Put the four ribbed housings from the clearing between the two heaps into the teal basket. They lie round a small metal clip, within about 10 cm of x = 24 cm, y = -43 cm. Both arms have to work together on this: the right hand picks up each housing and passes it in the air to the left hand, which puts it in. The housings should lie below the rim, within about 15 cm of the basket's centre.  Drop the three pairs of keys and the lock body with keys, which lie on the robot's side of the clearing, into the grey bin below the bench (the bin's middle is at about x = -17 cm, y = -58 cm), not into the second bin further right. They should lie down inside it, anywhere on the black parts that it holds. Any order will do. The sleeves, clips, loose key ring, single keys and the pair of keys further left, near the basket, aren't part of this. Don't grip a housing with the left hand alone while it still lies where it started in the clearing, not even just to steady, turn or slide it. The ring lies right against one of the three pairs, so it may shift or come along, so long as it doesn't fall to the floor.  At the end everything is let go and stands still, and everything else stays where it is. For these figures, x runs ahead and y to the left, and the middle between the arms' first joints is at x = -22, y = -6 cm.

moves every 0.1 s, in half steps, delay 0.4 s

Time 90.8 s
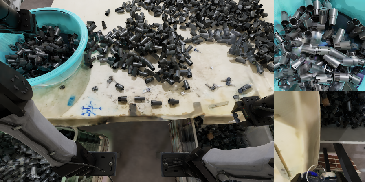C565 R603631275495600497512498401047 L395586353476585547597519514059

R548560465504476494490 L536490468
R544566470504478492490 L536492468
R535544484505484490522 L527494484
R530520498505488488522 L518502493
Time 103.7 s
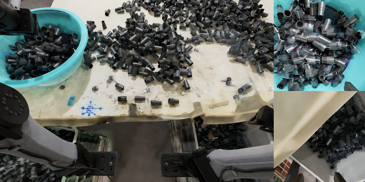C565 R623635275500600501581500442042 L404581344478586547598518513059

R480484573493498510500
R482484575496498508500
R482484577496498506500
R478488577496498506500
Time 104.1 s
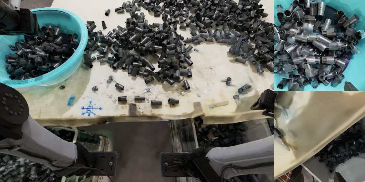C565 R624629289502600502584499446042 L404581344478586547598518513059

R478490577494498506500
R474494577494500506500
R474496575494500506500
R475496547494502506500
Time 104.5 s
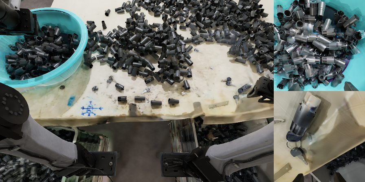C565 R624627302502600502587499451042 L404581344478586547598518513059

R474498541494502506500
R474500537494504506500
R476502543496504504500
R476502533496504504500
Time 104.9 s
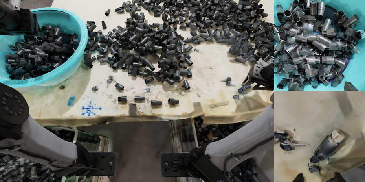C565 R622627315501600502589500455042 L404581344478586547598518513059

R475502525494504504500
R479500521494504504500
R479500523496504504500
R477502521496504504500
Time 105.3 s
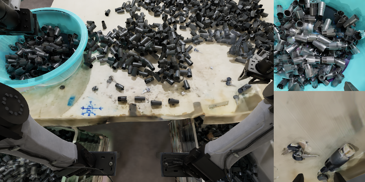C565 R620628321501600501590500456042 L404581344478586547598518513059

R477502517496504504500
R477502517496504504500
R479500519496504504500
R479500517496504504500
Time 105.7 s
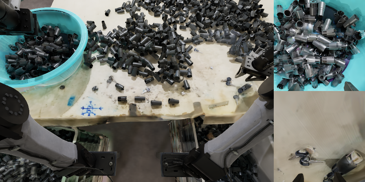C565 R619628324501600501590500456042 L404581344478586547598518513059

R481500513496504504500
R482500505496504504500
R484498503496504504500
R484498503496504504500
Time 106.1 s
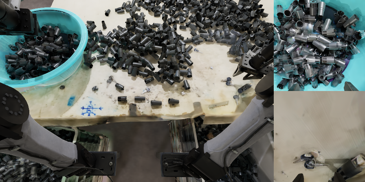C565 R618629327501600501590500456042 L404581344478586547598518513059

R484498503496504504500
R486498503496504504500
R486498503
R490500499
R494500498
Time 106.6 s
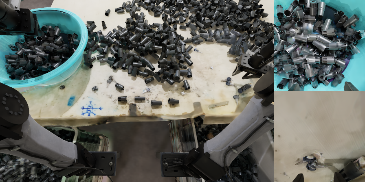C565 R617629327500600501589500455042 L404581344478586547598518513059

hold
hold
hold
hold
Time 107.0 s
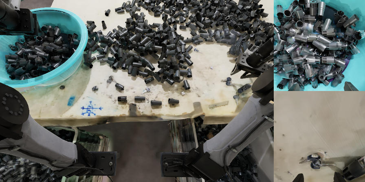C565 R616629328499600499589500454042 L404581344478586547598518513059

R500518504
R498532506
R496544506
R496540506
R496540508
R497536510
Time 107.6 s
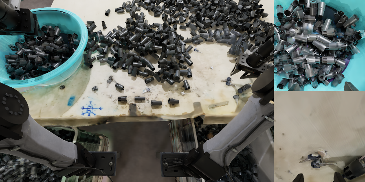C565 R616629328499600499589500454042 L404581344478586547598518513059

R498534508504502496500
R498536508
R498534508
R501530510
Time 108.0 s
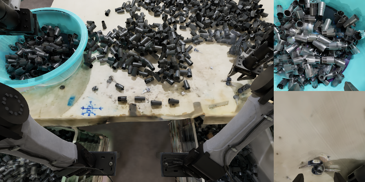C565 R615634328498600498589501454042 L404581344478586547598518513059

R500530508
R500526504
R500522504
R500518504
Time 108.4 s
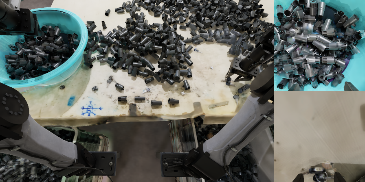C565 R614637328499600499588500453042 L404581344478586547598518513059

R500516502
R500516502
R500516502
R498512502
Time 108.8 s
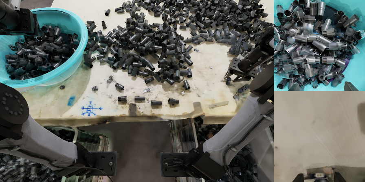C565 R614638329499600499588500453042 L404581344478586547598518513059

R500506502
R500506500500500500460
R498506500500500500460
R496504500500500502478
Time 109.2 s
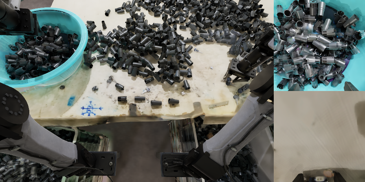C565 R614639328499600499588500453042 L404581344478586547598518513059

R494504498500500502478
R494504498500500502478
R494504498
R494504498
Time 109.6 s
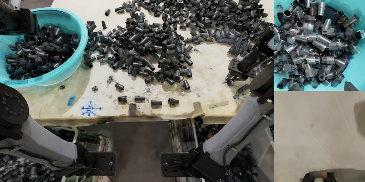C565 R615639329500600499588499453023 L404581344478586547598518513059

R494504498
R494504498
R494504498
R494504498
R494504498
R494504498
R494504498
R494504498
R494504498
R494504498
R494504498
R494476496
R494446494
R499422482
R502398468
R511390447
R518382431
R525394413506502498490
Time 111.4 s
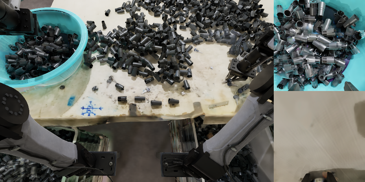C565 R614639328499600497588500453023 L404581344478586547598518513059

R526420397502506500490
R520448393500506502490
R518460397500506500490
R519464405504506498490
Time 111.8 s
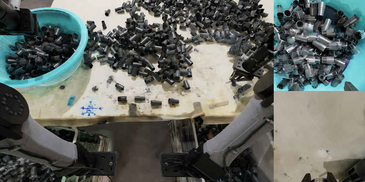C565 R616629320500600499587500451023 L404581344478586547598518513059

R529462415508508492490
R535466418511510491490
R537472420511510491490
R537480420511510491490
